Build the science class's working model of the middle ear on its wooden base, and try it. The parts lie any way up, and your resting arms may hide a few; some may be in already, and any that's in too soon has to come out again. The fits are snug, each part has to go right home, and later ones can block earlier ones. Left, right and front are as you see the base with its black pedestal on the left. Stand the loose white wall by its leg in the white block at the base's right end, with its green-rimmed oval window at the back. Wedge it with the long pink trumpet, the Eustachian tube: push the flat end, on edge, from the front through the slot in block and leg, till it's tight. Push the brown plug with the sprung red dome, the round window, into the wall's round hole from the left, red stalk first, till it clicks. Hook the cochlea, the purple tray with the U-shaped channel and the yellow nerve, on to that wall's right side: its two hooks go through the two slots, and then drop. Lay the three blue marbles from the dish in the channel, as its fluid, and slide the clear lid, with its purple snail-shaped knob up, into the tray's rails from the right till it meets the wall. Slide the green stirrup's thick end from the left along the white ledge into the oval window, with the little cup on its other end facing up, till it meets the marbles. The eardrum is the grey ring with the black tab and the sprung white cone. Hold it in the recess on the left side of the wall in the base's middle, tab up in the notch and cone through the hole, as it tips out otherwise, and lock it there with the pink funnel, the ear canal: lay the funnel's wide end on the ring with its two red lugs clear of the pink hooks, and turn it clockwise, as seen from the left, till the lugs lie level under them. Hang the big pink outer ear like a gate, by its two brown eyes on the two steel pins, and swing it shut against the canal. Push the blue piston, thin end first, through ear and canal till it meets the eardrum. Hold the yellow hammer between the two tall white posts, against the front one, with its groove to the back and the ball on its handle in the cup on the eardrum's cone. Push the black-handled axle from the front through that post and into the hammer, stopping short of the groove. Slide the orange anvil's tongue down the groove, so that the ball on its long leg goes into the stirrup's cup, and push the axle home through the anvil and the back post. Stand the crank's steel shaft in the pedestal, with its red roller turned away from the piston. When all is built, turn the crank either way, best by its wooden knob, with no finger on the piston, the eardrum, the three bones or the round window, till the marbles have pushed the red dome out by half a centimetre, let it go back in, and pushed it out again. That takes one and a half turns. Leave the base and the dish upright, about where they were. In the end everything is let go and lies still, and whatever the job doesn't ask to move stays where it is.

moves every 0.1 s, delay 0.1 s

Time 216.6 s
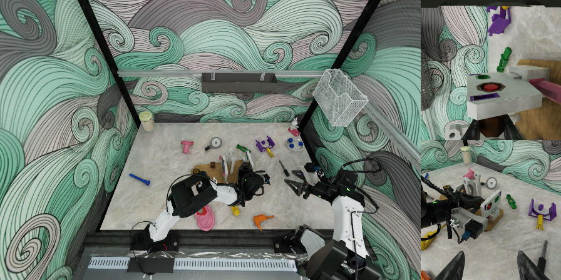C550 R583668341435536567571500570059 L543691370513526596504596474027

L498500500
L498500501
hold
hold
hold
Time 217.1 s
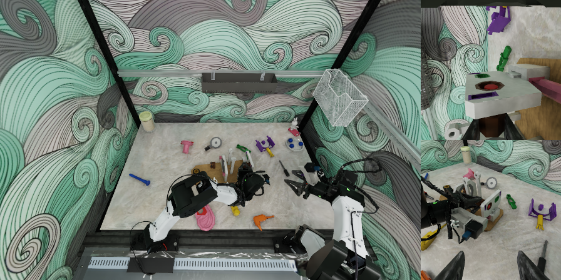C550 R583668341435536567571500570059 L543691370512526596503596474027

hold
L500499500
L500498501
L501498501
L501498500
L502498500
L502499500
L503500500
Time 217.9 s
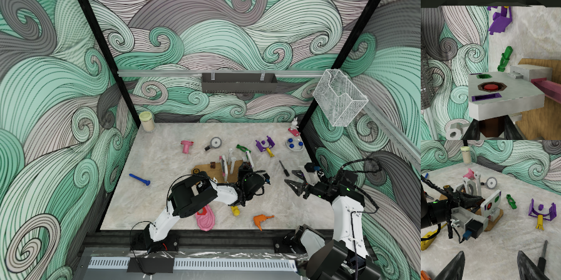C550 R583668341435536567571500570059 L543691370512525596504597474027

L504501500
L504500500
L505500500
L504499499
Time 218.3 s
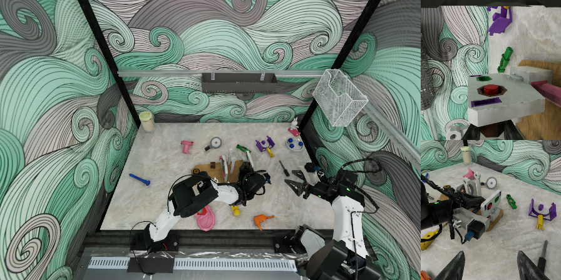C550 R583668341435536567571500570059 L544691371512525596503597474027

L503499499
L502499499
hold
hold
hold
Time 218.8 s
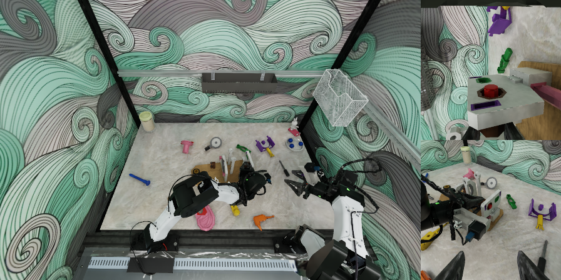C550 R583668341435536567571500570059 L544691371512525596503597474027

hold
L502499499
L503500500
L504499500
L505499500500501499490
L506499500
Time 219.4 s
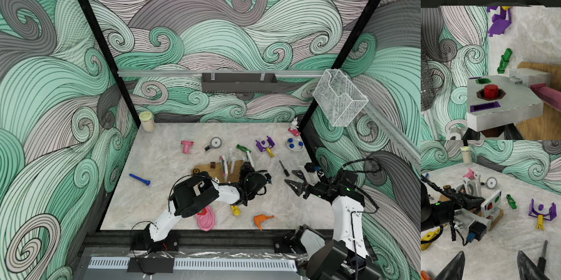C550 R583668341435536567571500570059 L545691371511525596503597474027

L506499499
L507499500500502497490
L508499500500502497490
L508499500500503497490
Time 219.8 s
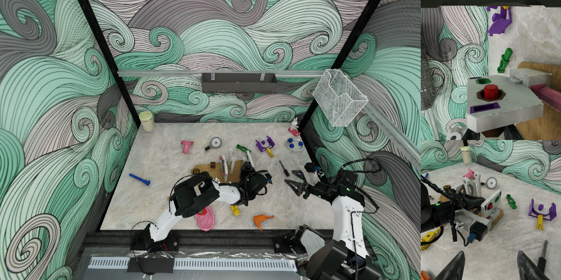C550 R583668341435536567571500570059 L545691371510525596503597474027

L508499500500503498490
L507499499500503498490
L507499499500503498490
L506499499499503498490
L506499499499503498490
L506499499500502498490
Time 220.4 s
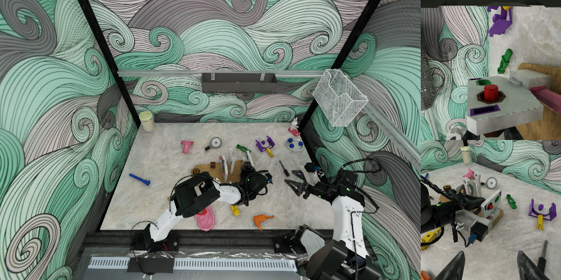C550 R583668341435536567571500570059 L546691371511525596504597475027

L505499500
L503499500
L503499499
L503499499
L502499500
L502499500
L502499500
L502499500
L502499500
L502499500
L502499500
L501500500
L500501500500500500490
hold
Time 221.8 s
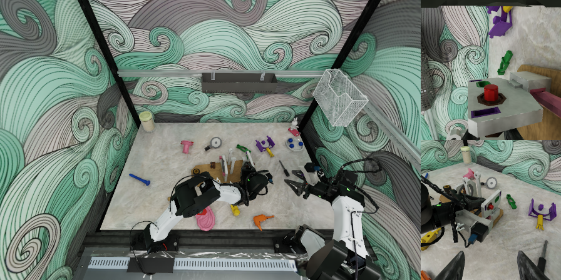C550 R583668341435536567571500570059 L546691371511525596504597475027

hold
L500501500500500500522
L500500500500500500522
L500501500500500500519
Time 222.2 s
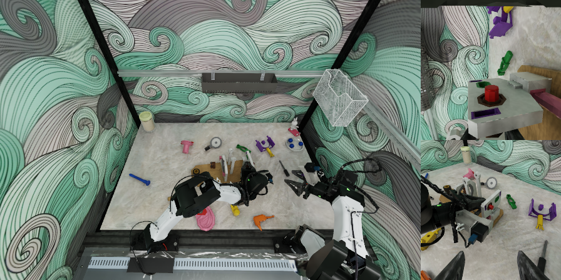C550 R583668341435536567571500570059 L547691371512524596505597475038

L496503500
L496503500
L496503500
L496503500
L496503500
L497503500
L497503500
L497503500
L497503500
L497502500
L497502500
L497502500
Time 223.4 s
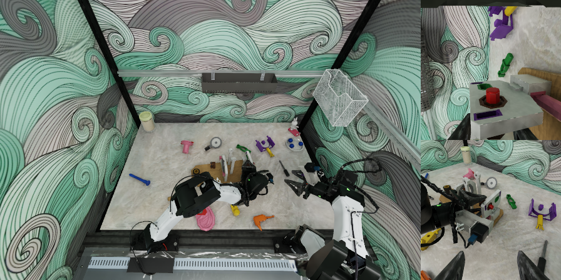C550 R583668341435536567571500570059 L547691371513524596506597475048

L497501500
L497501500
L497501500
L497501500
L498500500
L498500500
L498500500
L498500500
L498500500
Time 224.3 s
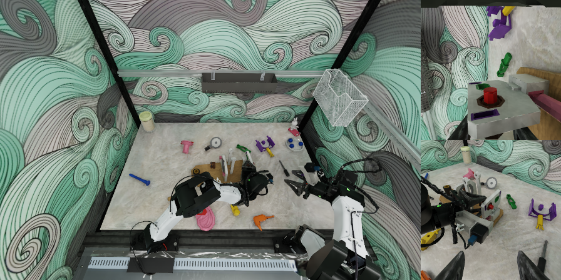C550 R583668341435536567571500570059 L547691371513525596505597474048

hold
hold
hold
hold
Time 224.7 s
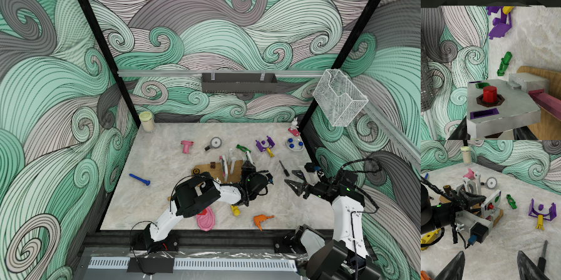C550 R583668341435536567571500570059 L546691371512525596505597475048

hold
L499497490
L498495480
L497491470
L497482466
L491477467495500504500
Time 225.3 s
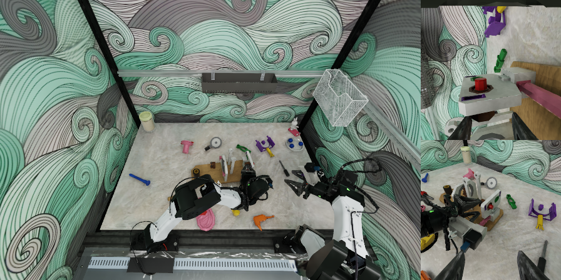C550 R583668341435536567571500570059 L546693363512525596502597474048

L483471473492499508500
R503499503501501499500 L473462490489498506500
R505498506501502499500 L467458503488498503500
R507497508502503498500 L469461510488499500500
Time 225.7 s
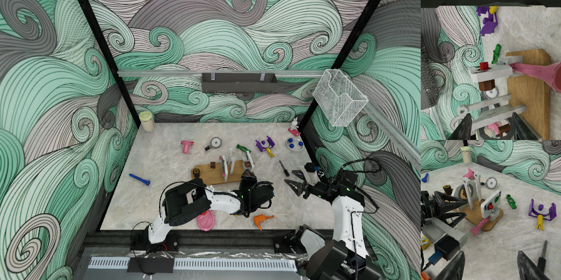C550 R583667341435536567571499570059 L541685355511534593494594466048

R511501521501506497500 L470468514488499498500
R515506533501510495500 L472474514488500496500
R517509541500512494500 L475478512489501495500
R515517544498512494500 L472480511488501494500
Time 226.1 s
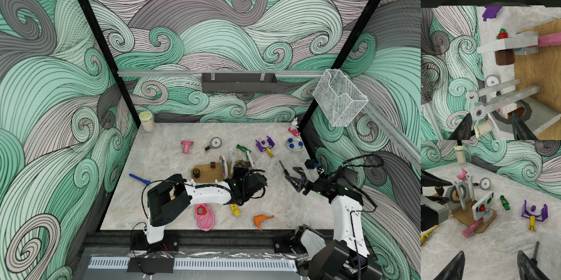C550 R586669348439538570575497566059 L531678360508544589496590456048

R515520546497512494500 L468483510487502494500
R513523544496512494500 L466487508486502495500
R512524542495511495491 L461492505485502495505
R510524542495510494491 L459496503484502495505
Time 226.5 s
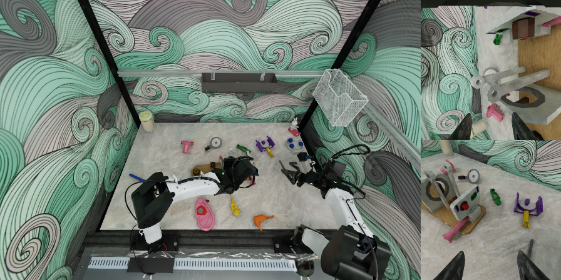C550 R587676359446545571579499561055 L520673365510553584501584446050

R509524541495510494495 L458498500483502494500
R510521543496509494493 L457497498484501493500
R512516545498509493493 L458497495484502492500
R512514547499509493500 L458498493484502491500
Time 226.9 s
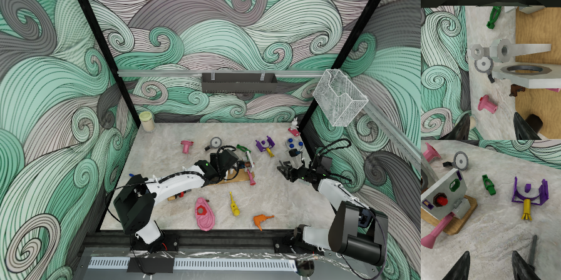C550 R587687367450554567582504558046 L507673366510564576506576436052

R511514547499509493495 L459499490484502490500
R510515548498509494495 L460500487485502489500
R510515548498510494500 L462502484485503489500
R510515549498510494500 L464502480485503487500
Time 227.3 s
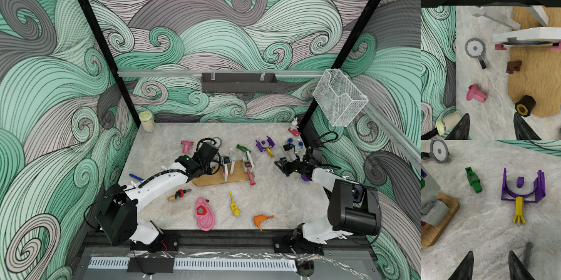C550 R589696381457562565585504552040 L490673365514574566517564425052

R510515548499510494500 L466501478485504485500
R510513545499509494500 L471501477487504486500
R510513542499509494500 L474501473487505483506
R509513540499509494500 L475501469487505480506
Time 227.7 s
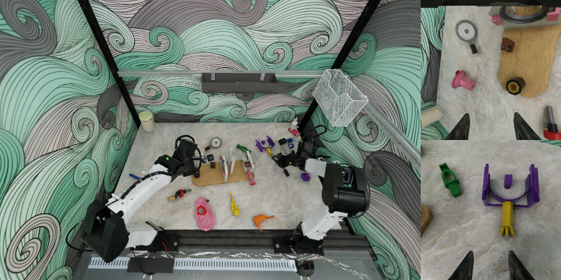C550 R590702393464567564589503546040 L476674361521579557528551419055

R508509531500507496500 L483500473490505483500
R507505520501505497500 L488497472492505481500
R506500512502504497500 L490496470493505477500
R504497510503503498500 L486495468493503474500
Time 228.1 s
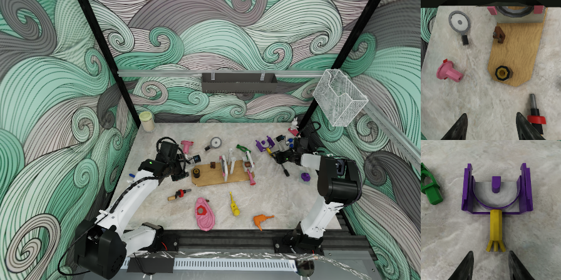C550 R591705398468570564590502543040 L467675354533580550539537416058

R503497510503502498500 L488492469495502472500
R503497510503502498500 L496488471498504471500
R503497510503502498500 L499488473500504471500
R502497509503502499500 L501485476502503471500
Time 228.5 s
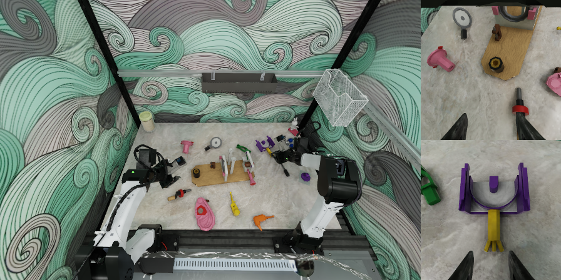C550 R592705399469570565591501542040 L459675348546573550552523418058

R501499506 L502482479505502471500
R500500503 L501479483507502471500
L500477486509501472500
L505479490508503479500
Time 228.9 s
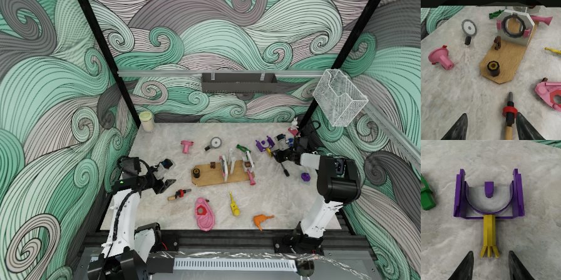C550 R592704401471569567591500541040 L454673344560557556564509423058

L505481492508503483500
L503483494508502485500
L498486495507500486500
L499487496507500488500
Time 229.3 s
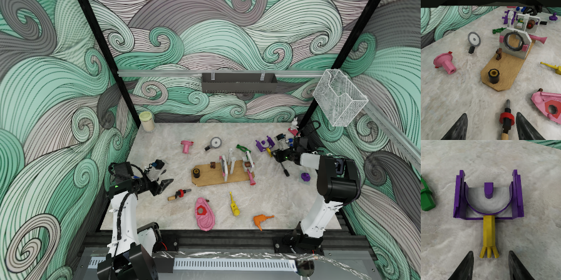C550 R592704401471568567591500540040 L452671343564547560568502426058

L500486497507501491500
L499487498507501492500
L497488498506500492500
L498490498506500492500
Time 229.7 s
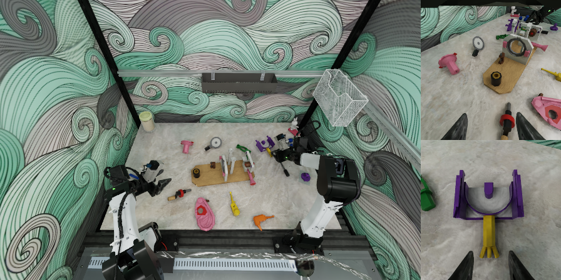C550 R592704401471568567591500540040 L450670343564542564570500429058

L501491498505501494500
L504491498505503495500
L504490498505503496500
L504490498505503496500
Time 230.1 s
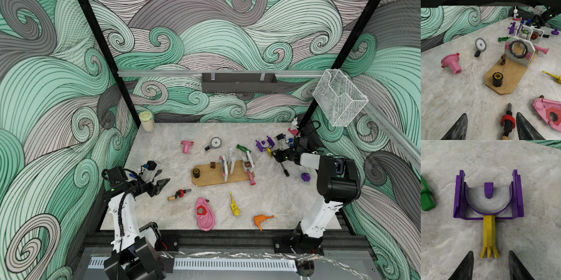C550 R592704401471568567591500540040 L449670343565541564571498430058

L504490498505503497500
L504490498505503497500
L504491498504502497500
L503493498503502498500
